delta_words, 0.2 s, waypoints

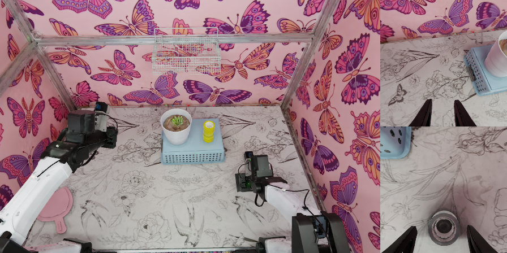R 226 852 411, -5 86 50, 100 0 10, 67. L -286 634 500, 13 61 79, 99 0 -16, 30. Camera 892, 0 77 63, 100 0 0

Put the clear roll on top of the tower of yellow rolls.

R down 1 tipaway 0 open 1 L right 0 tipaway 0 open 1
